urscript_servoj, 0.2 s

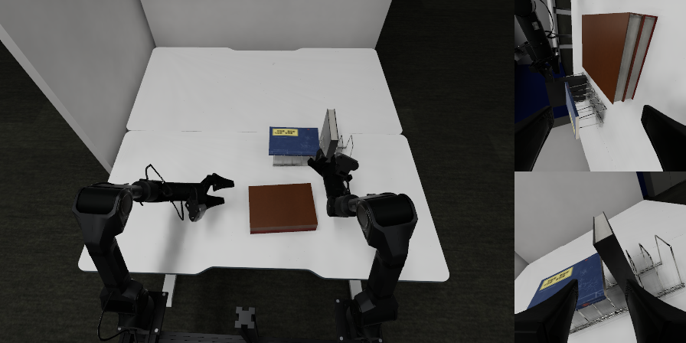R joints 12 112 -42 12 -53 23, 481 -241 156, 98 4 -21, -7 -88 -47, 53. L joints -2 113 -48 87 -61 57, 343 95 124, 24 -88 -40, -10 39 -92, 98. Camera -119 -43 964, 55 4 -84, 4 -100 -2
servoj([0.2112, 1.9585, -0.7352, 0.2163, -0.9320, 0.4012]) # right
rq_move(120) # right
servoj([-0.0384, 1.9724, -0.8414, 1.5243, -1.0657, 0.9981]) # left
rq_move(5) # left

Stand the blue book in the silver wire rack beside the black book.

servoj([0.2291, 1.9489, -0.7415, 0.1680, -0.9025, 0.6444]) # right
rq_move(105) # right
rq_move(4) # left
